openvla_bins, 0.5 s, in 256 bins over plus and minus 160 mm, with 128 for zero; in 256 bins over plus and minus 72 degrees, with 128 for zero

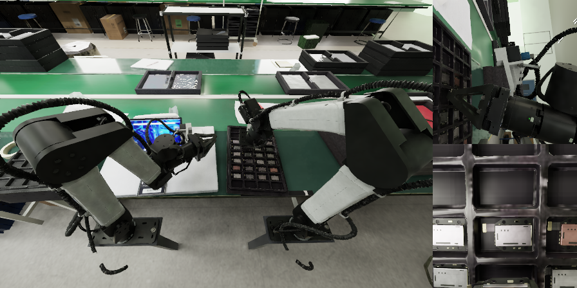R 140 3 656, -2 31 95, 100 7 -1, 28. L -12 -21 556, 81 -44 38, 9 -56 -83, 22. Camera 558, 1 -62 -79

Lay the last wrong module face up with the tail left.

129 135 133 125 129 127 66 128 128 128 128 128 128 62
